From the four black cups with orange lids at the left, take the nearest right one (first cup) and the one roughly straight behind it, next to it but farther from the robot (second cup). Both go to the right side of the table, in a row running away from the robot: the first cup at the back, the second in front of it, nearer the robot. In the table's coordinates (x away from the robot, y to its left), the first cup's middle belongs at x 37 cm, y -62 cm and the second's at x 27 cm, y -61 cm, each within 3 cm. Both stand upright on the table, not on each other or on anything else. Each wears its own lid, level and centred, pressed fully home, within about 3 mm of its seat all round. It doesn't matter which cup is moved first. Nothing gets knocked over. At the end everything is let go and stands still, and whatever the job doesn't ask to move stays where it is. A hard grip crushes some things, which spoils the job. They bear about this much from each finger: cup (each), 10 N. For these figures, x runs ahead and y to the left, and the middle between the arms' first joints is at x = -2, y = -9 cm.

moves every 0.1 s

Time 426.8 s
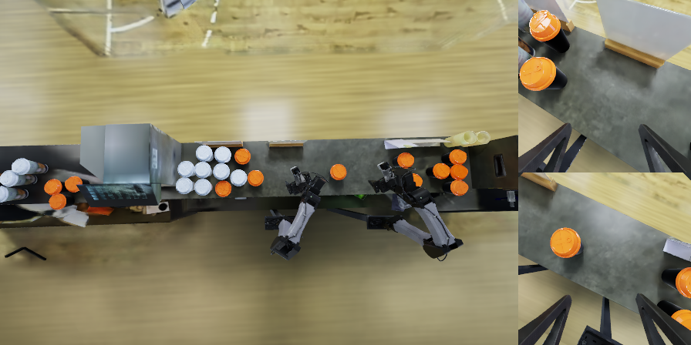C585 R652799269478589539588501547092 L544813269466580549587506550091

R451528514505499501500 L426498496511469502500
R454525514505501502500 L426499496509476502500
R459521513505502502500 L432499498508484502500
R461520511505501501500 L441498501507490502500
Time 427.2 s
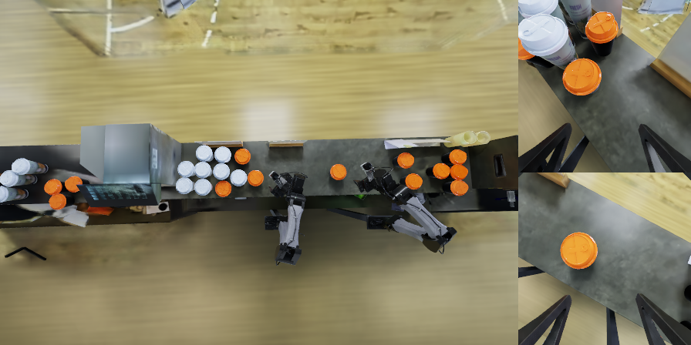C585 R639807271476589539586501550092 L521815266452578540568505573091

R466518510504501501500 L453500505505495501500
R470517509504501501500 L460501507505498501500
R475515508504502501500 L468500509505500501500
R478513507504502500500 L473499509505501501500
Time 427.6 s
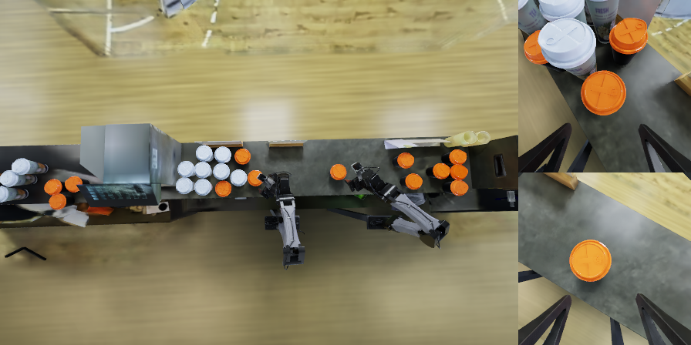C585 R628813272475588539585501552092 L505818264448578535560505580091

R483511506503502500500 L480497510506502501500
R487509506 L485498510505502501500
R493505506 L492498509504502501500
R496502505 L496496509504502501500
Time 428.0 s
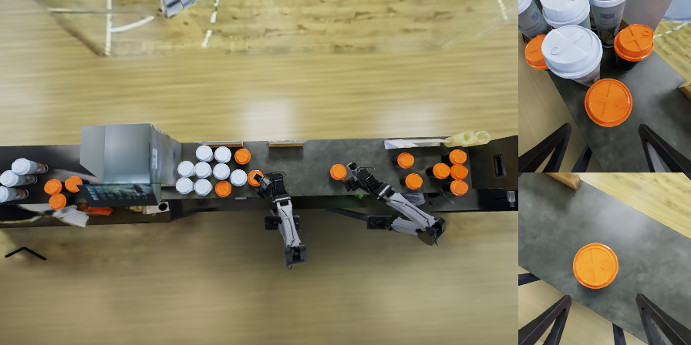C585 R624816272475588540585501552092 L501819264447577535560504580091

R497501504 L497496508504502501500
R498501504 L497496507504502501500
R498501503 L497496506504501501500
R498501503 L498496506504501501500
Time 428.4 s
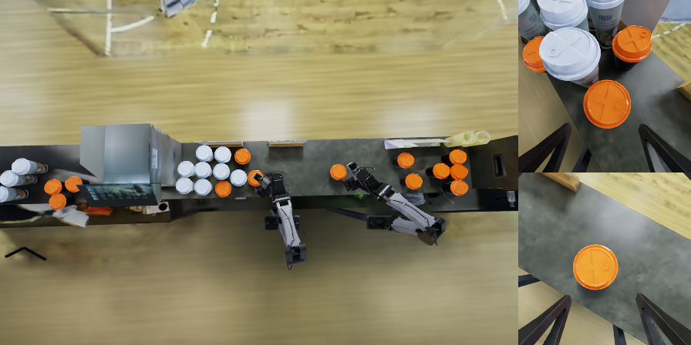C585 R624815273475588541586501551092 L500818265448577537560503580091

R498501503 L498496505503501501500
R499501502 L499497503
L499497502
hold
